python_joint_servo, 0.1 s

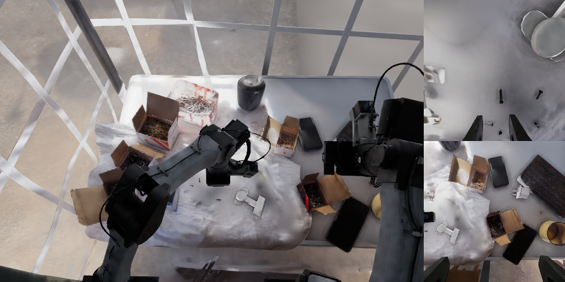R joints -14 77 97 -84 -5 -11, 272 -301 303, 45 -2 -89, -2 -100 1, 92. L joints -40 124 98 -65 -1 47, 317 -15 45, 0 1 -100, -100 -5 0, 29. Camera -6 -19 903, 47 2 -88, 2 -100 -2
right.servo_j([-0.243, 1.337, 1.692, -1.463, -0.091, -0.200])
right.gripper.move(0.092)
left.servo_j([-0.704, 2.163, 1.713, -1.128, -0.014, 0.818])
left.gripper.move(0.029)

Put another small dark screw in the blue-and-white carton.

left.servo_j([-0.713, 2.180, 1.672, -1.088, 0.003, 0.799])
